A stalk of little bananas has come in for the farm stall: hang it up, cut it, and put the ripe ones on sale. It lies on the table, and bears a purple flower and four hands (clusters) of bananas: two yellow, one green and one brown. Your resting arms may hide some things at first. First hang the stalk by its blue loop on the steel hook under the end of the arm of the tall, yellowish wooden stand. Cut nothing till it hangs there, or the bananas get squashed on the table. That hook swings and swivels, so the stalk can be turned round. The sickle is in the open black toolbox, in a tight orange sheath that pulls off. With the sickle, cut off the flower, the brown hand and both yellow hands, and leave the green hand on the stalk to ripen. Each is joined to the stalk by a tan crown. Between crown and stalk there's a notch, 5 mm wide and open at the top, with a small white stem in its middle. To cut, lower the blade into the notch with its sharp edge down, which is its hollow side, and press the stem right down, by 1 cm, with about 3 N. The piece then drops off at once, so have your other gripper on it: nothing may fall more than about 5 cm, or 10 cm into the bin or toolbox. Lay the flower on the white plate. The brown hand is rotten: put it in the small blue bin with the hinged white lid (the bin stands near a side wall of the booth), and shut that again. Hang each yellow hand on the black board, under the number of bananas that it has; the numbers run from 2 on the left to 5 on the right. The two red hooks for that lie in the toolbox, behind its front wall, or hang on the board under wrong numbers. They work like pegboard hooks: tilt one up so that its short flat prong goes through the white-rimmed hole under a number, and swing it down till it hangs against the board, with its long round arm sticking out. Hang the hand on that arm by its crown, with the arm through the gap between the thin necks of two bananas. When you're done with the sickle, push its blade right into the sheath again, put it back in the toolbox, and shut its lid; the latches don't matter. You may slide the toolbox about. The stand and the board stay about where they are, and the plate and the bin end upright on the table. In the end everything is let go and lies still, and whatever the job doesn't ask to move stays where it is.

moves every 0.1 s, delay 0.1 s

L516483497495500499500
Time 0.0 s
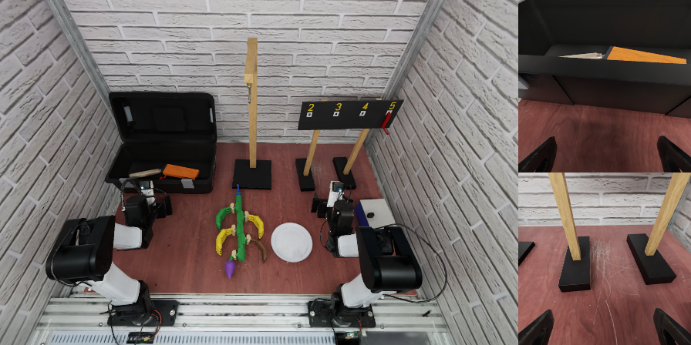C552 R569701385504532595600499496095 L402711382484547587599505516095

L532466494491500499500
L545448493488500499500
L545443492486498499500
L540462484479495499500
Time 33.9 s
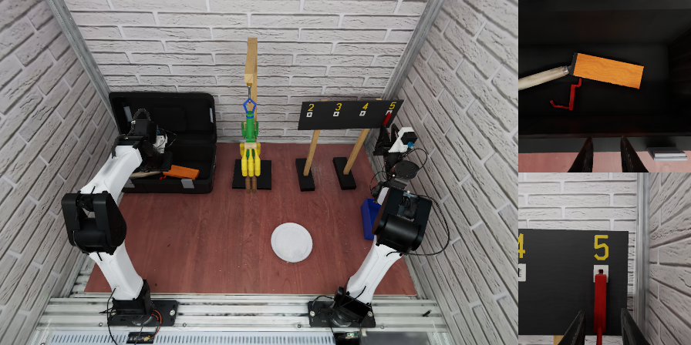C552 R611642419495457590600499505034 L415686401499589545600501501026

R499513511
R499513509
R499514507498499502500
R499515507498499502500
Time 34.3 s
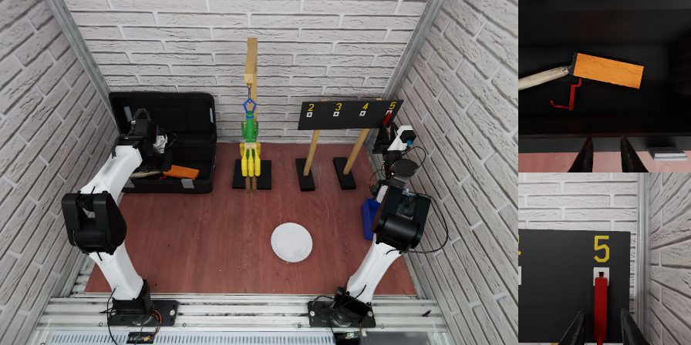C552 R611641420495456590600499505034 L415686401499589545600501501026

R499515507498499502500
R499514507498499502466
R499511505498499502466
R499505502499499501487
R501504501499500501490
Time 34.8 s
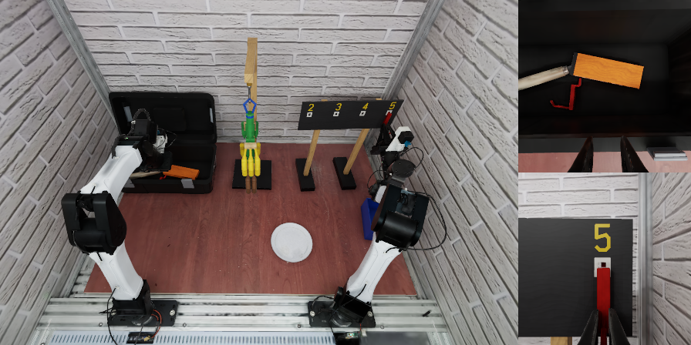C552 R610644422495457590600500506011 L415686401499589545600501501026

R501504501499500500490
R501504501499500500490
R501504501
R501504501
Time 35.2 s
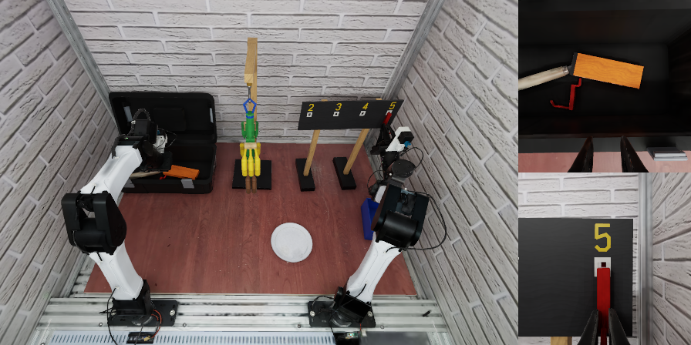C552 R610644422495457590600500506011 L415686401499589545600501501026

R501504501
R501504501
R501504501
R501504501
R501504501
R501504501
R500503501
R500503501
R500504501
R500503501
R500503501
R500502499494500501490
R500500497489500501490
R499498495485500500490
R498497494482499500490
R498496494482499500490
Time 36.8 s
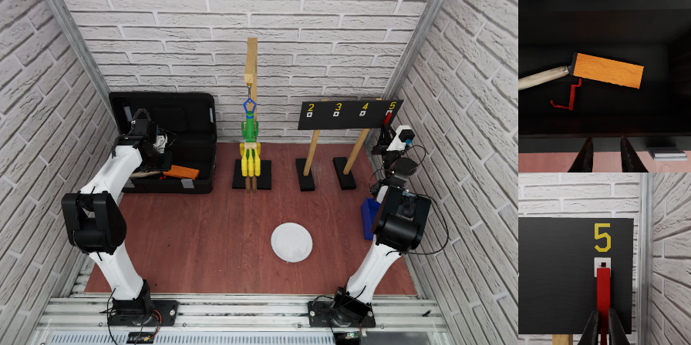C552 R611644421494463593600500506011 L415686401499589545600501501026

R498497494482500500490
R497496493482500500490
R497496493482500500490
R497496493482499500490
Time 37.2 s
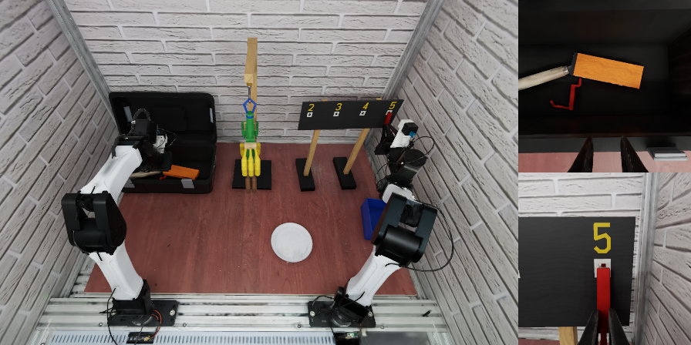C552 R611643419494479598600501506011 L415686401499589545600501501026

R497496493482499499490
R497496493483500499490
R498496493483500499490
R499496492483501499490
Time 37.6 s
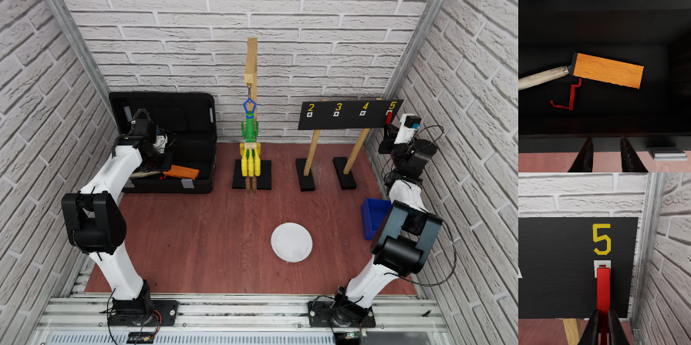C552 R611642418493496600600501507011 L415686401499589545600501501026

R499496492483501499490
R499496492483501499490
R499496492483501499490
R499496491483501499490
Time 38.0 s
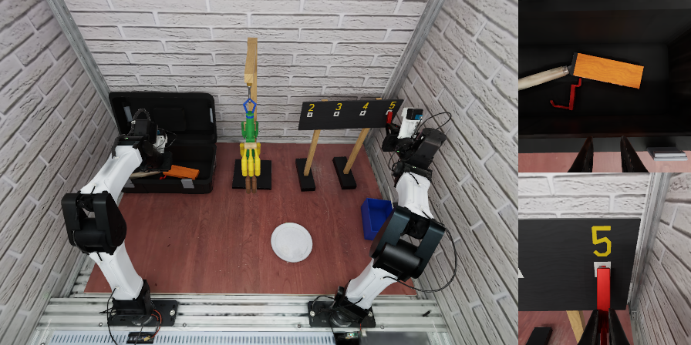C552 R611640417493512599600501507011 L415686401499589545600501501026

R499496491483501499490
R499496492484501498490
R499496492484501498490
R499496492485501497490
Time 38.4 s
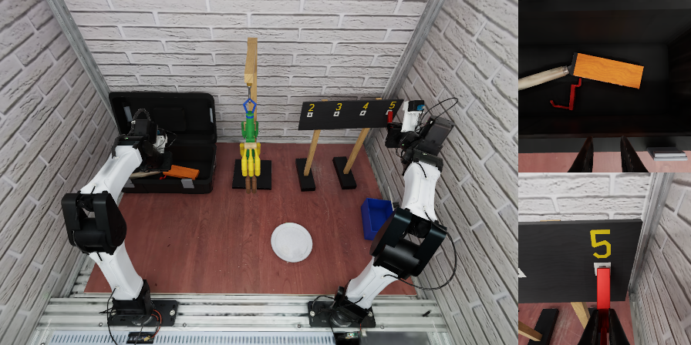C552 R611639415493529595600503507011 L415686401499589545600501501026

R499496492484501497490
R499495492484501497490
R499495492484501497490
R499496491484501497490
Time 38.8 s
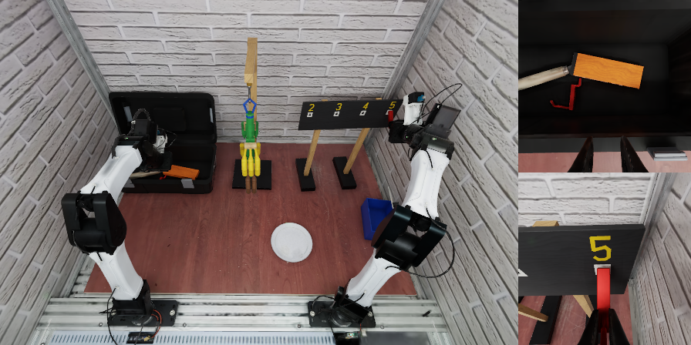C552 R611637415493544589600503507011 L415686401499589545600501501026

R499496491485501497490
R498498489488502498490
R498499487492502498490
R499502485495502499490
